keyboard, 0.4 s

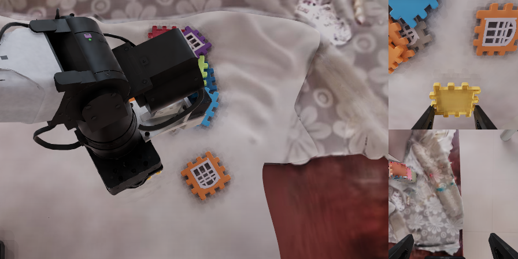R 406 402 436, -7 89 45, 99 2 12, 95. L -140 658 205, -4 100 -4, 49 -1 -87, 50. Camera 711, -8 93 35, 100 9 0

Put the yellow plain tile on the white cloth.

L> f15 q1 x10
